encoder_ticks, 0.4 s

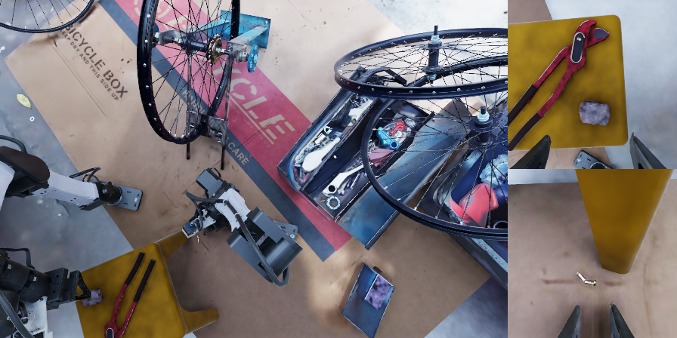R joints 60 70 16 -29 -51 -79, -40 -74 24, -63 46 -63, 60 80 -2, 24. L joints -143 85 114 -93 3 8, -236 98 333, -38 -23 -90, -48 88 -2, 74. Camera 24 -340 1013, 16 15 -98, 22 -97 -11
2733,2850,2233,1722,1473,1154,24,424,3017,3342,990,2087,2139,74

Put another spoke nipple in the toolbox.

2743,2847,2229,1726,1437,1161,25,424,3017,3342,990,2087,2139,74
